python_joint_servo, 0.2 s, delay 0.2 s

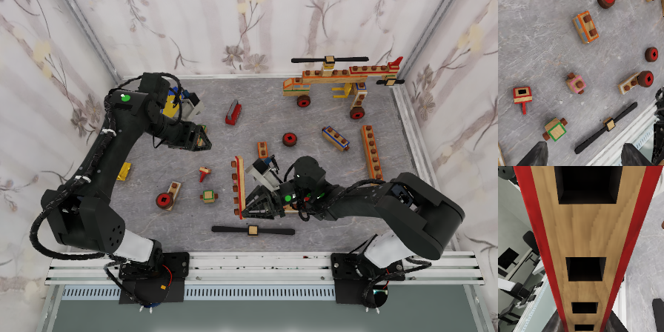R joints 49 88 27 55 -64 36, 112 38 180, -37 93 -6, 69 24 -68, 31. L joints -12 88 83 -72 33 7, 286 162 218, 12 -56 -82, -39 -79 48, 57. Camera -127 9 879, 47 2 -88, 1 -100 -2
right.servo_j([0.858, 1.544, 0.473, 0.954, -1.126, 0.634])
right.gripper.move(0.031)
left.servo_j([-0.211, 1.532, 1.455, -1.255, 0.570, 0.120])
left.gripper.move(0.057)

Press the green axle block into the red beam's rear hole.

right.servo_j([0.856, 1.542, 0.473, 0.941, -1.123, 0.626])
right.gripper.move(0.000)
left.servo_j([-0.209, 1.345, 1.316, -1.223, 0.846, 0.196])
left.gripper.move(0.058)
